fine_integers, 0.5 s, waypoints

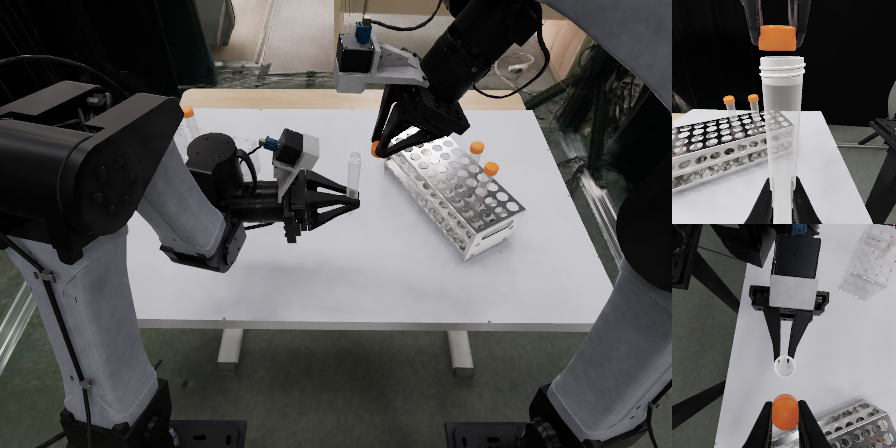R 306 -41 237, -8 53 -84, 99 14 0, 20. L 301 -5 136, 5 -100 -1, -100 -5 1, 14. Camera -56 16 567, 59 0 -81, 0 -100 1
30620,-4149,23682,-17543,-20075,-5072,1995,30070,-539,13607,12574,-11877,12371,1366

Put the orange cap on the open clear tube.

30377,-2571,24179,-17193,-19900,-5284,840,30128,-545,13611,12594,-11841,12365,0
